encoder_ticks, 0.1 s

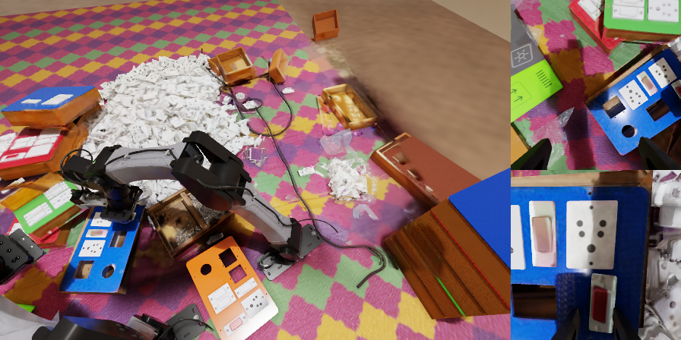R joints 44 124 105 -54 -5 -11, 334 159 69, 12 26 -96, 83 -55 -5, 33. L joints 33 72 76 -69 6 12, 242 338 216, 38 15 -91, 34 -94 -1, 82. Camera -108 3 707, 47 -32 -82, -55 -83 0
2553,3463,3241,1430,1986,1920,33,2422,2870,2910,1261,2114,2186,82

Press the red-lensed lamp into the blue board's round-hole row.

2551,3458,3262,1437,1990,1921,31,2422,2870,2910,1261,2114,2186,82
